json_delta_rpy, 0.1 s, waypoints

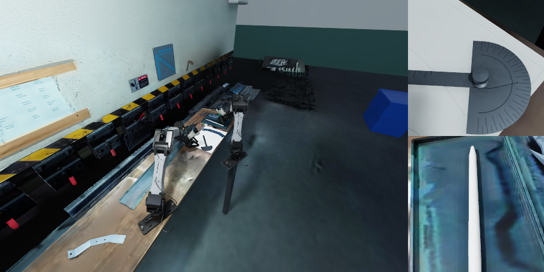R 383 -538 49, 76 15 -64, 19 -98 -1, 36. L 264 -177 50, -41 -72 -57, -88 48 2, 42. Camera -451 401 844, 58 -53 -62, -67 -74 0

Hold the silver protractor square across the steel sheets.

{"right": {"position": {"x": 4.2, "y": -1.4, "z": 6.2}, "rotation": {"roll": 0.3, "pitch": -0.4, "yaw": 0.5}}, "left": {"position": {"x": -0.7, "y": -4.2, "z": 3.1}, "rotation": {"roll": -0.7, "pitch": 0.0, "yaw": -0.2}, "grip": 0.45}}
